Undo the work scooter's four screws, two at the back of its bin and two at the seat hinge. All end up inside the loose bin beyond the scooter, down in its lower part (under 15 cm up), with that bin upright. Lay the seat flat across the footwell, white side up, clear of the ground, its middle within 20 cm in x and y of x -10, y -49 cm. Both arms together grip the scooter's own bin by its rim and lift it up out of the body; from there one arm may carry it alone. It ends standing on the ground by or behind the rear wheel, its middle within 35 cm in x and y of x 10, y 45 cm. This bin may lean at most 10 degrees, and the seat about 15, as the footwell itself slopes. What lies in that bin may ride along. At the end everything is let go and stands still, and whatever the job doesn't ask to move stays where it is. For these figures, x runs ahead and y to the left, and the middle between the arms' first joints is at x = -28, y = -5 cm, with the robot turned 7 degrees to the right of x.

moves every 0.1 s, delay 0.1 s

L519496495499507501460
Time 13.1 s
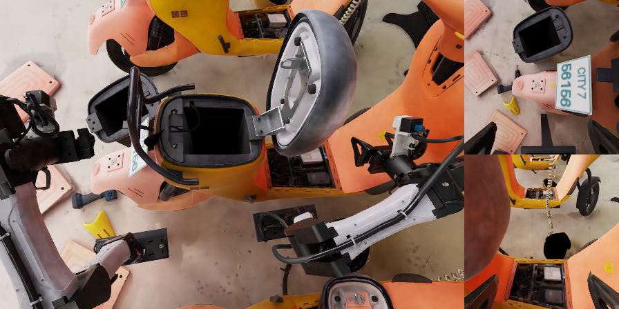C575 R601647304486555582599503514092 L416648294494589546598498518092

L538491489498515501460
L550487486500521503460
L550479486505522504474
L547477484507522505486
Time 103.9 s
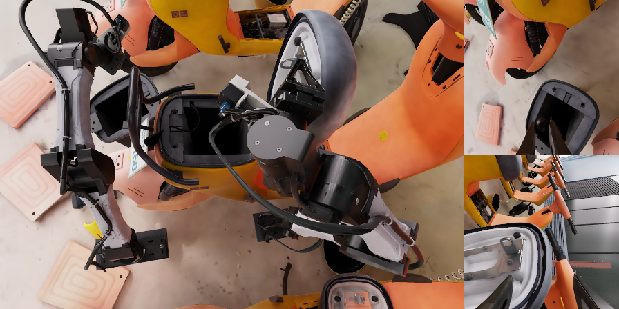C575 R532595313518515597515402512061 L422675374507578562580532450013

R509532518497513488500 L451576493488513515500
R510530518497512488500 L451577491488513515500
R511524516498510490500 L454574490489512513500
R510521514498509491500 L458570490490510512500
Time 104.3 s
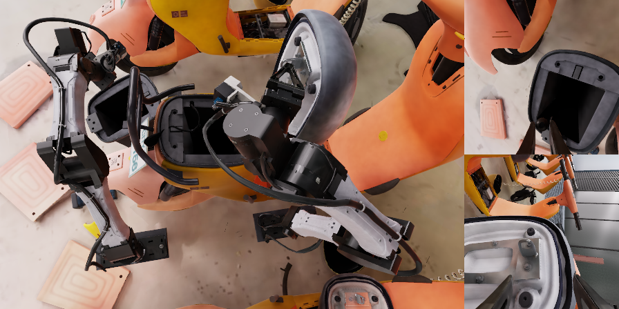C575 R533607319528517594505401516061 L409698371505586550570533436013

R510517511498508492500 L464563491492508511500
R510514510499507493500 L469558491493506510500
R508512510499506494500 L473550492494503508500
R508512509499505494500 L475544492495502507500
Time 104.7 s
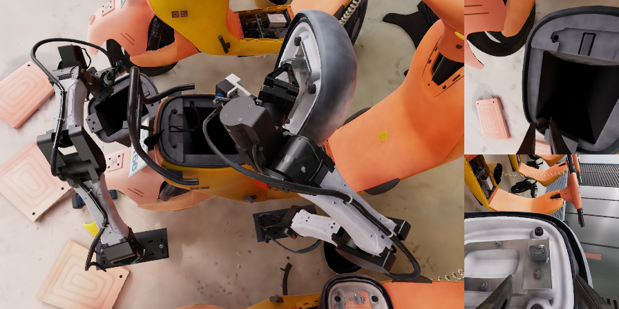C575 R534613323535518592500402519061 L400719369503590543562532428013

R507508507499505495500 L478536493496501506500
R507508505499504495500 L480530493496500506500
R506504503499503496500 L483521494497500505500
R505504502499503497500 L485515495498499505500
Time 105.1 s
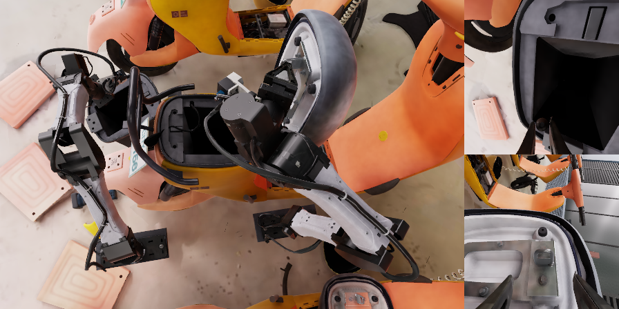C575 R535615325537517591499402519061 L398726368502591541561532427013

R504502501500503497500 L486511496498499504500
R504502501500503498500 L486509496498499504500
R504501501500503498500 L486508497498499504500
R504501501500503498500 L486508497498499504500
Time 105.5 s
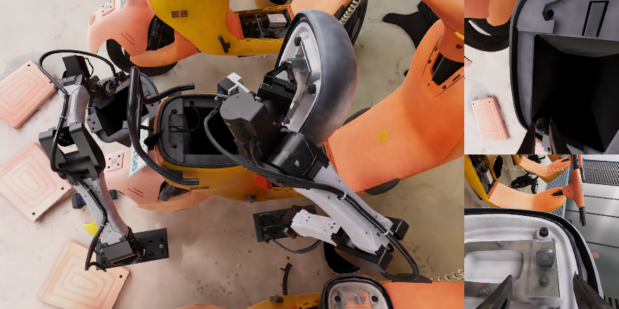C575 R535615325537518591498402520061 L398727367502591541560532427013

R504501501500503498500 L486508497498499504500
R504501501501503498500 L486508497498499504500
R504501501501503498500 L486508497498499504500
R505501501500503498500 L488506498499499504500
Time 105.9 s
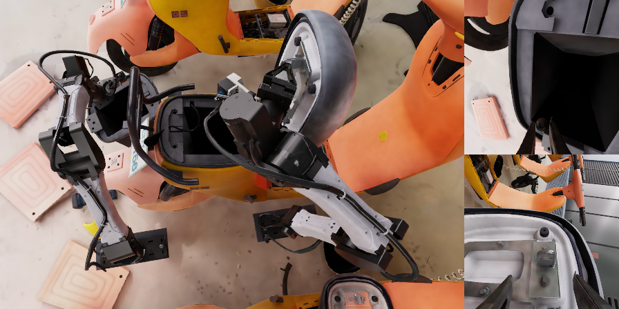C575 R535616325537518591498402520061 L396729367501592540560531427013

R505501500500503498500 L492501500
R505501500500503498500 L496497502
R505500500501503498500 L498497503
R504500501501503499500 L499496503
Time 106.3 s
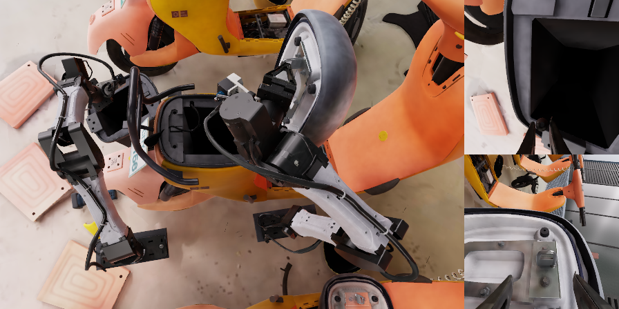C575 R535616325537518591498402520061 L395730366499592539560532426013

R504500500501503498500 L499496503
R505500500501503498500 L499496503
R505500500501503498500 L499497503
R505500501501503498500 L499496503
R505500500501503498500 L499496503
R505501500500503498500 L499497503
R505501500500503498500 L499497503
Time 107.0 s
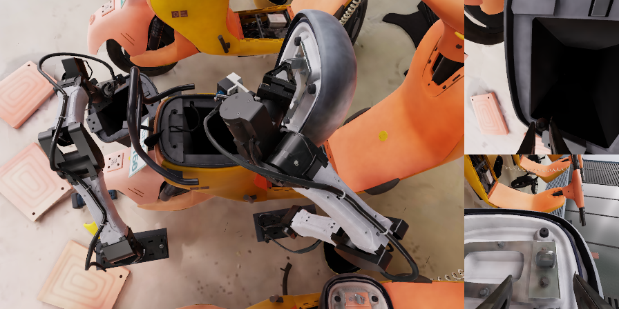C575 R535616325537518591498402520061 L395730366498592539560532426013

R505501500500503498500 L499497503
R505500500501503499500 L499497503
R505500500501503499500 L499497503
R505500500501503499500 L500497502
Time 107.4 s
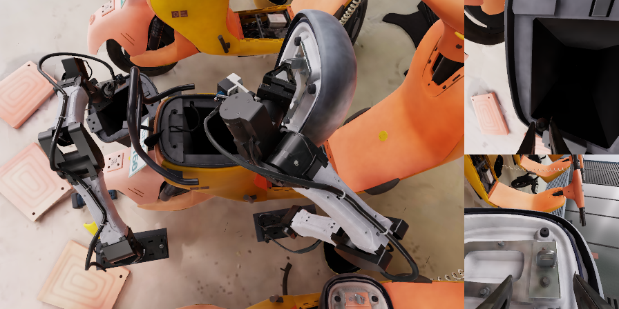C575 R535616325537518591498402520061 L394730366498592539560532427013

R505500500501503499500 L500497502
R505500500501503499500 L500497501
R505500500501503499500 L500497501
R504500500 L500497501
R503499500 L500498501
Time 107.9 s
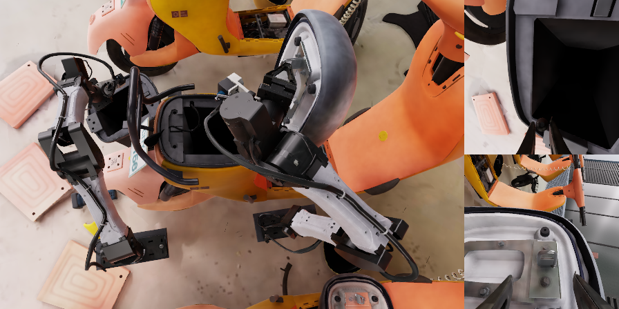C575 R536616325539517591497402520061 L394730366498592539560532427013

R502499500 L500498501
L500497501
R503500506 L500515501
R505500512 L500532501
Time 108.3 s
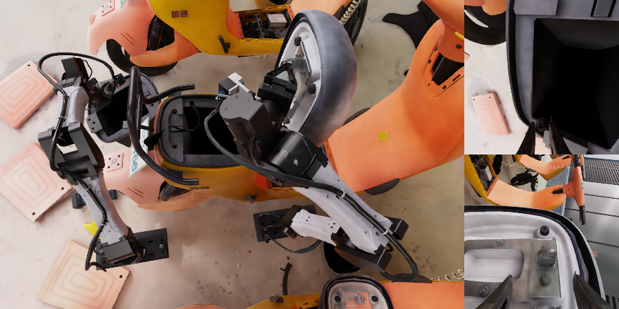C575 R536616325539517590498402519061 L394729367498592540560534427013

R506501515 L502550496
R504503516497498497500 L505565488494500498500
R503504516497497496500 L505563487494500497500
R502505517497496497500 L504555490495500498500
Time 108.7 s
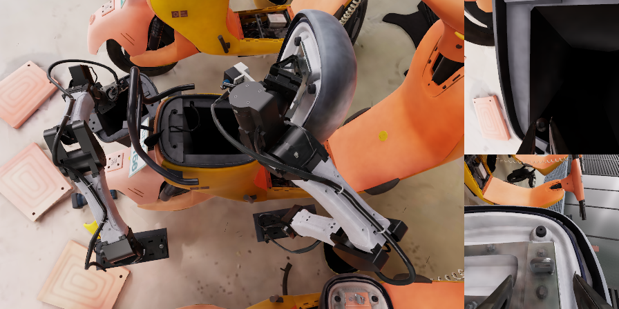C575 R539615330543515589501401517061 L394742369497590543559536428013

R501507516496496496500 L503547492497500499500
R501506516496496497500 L503543493
R498505512497496497500 L503541493497500499500
R495505508497495498500 L504541491496500498500
